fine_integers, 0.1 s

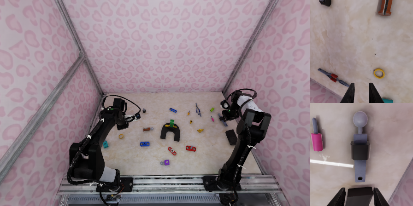R 392 -461 69, 1 -7 -100, 18 -98 7, 39. L 328 270 137, 36 -4 -93, -90 -27 -33, 22. Camera -133 67 872, 66 0 -75, -1 -100 -1
39183,-46051,6923,30546,2827,51,3912,32833,26984,13743,-23154,17694,-4593,2155

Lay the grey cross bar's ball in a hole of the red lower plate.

39202,-46010,6601,31165,2892,-103,3782,32804,26980,13763,-23151,17693,-4599,2197
